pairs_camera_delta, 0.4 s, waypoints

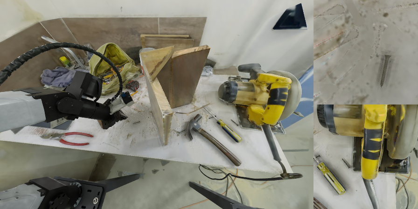R 392 -40 170, 9 9 99, 99 7 -10, 93. L -143 56 441, 48 28 83, 45 73 -51, 2. Camera 457, -6 -54 -84

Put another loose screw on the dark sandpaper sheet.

R: position x=+0 y=+0 z=+0 grip=+1 | L: position x=-93 y=-13 z=+7 rotation rx=-0.9 ry=-13.7 rz=-22.5 grip=-2
